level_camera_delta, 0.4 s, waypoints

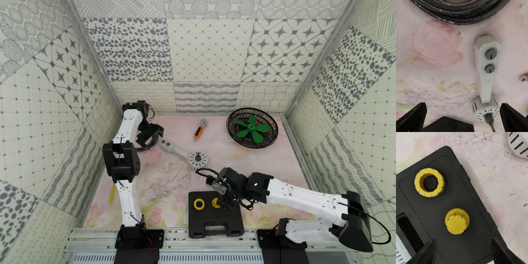R 108 749 249, -33 93 17, 46 0 89, 65. L -225 741 533, 21 98 2, 62 -15 77, 91. Camera 875, 1 78 63, 100 -1 0

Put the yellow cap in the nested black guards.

R501499490501497502499 L500500500500500500501
